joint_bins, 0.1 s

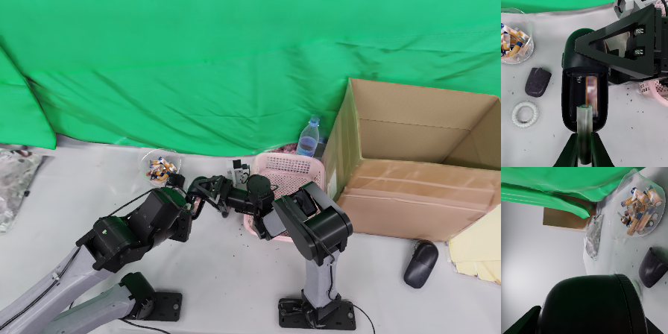R joints 33 109 34 71 -42 79, 293 100 137, 26 97 -5, 12 -8 -99, 77. L joints -42 42 47 -57 -15 -26, 188 126 189, 60 -19 -77, -21 -98 8, 13. Camera -109 -40 877, 55 0 -84, 4 -100 2

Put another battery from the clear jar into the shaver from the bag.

128 128 128 128 128 128 100 128 129 129 127 127 127 0
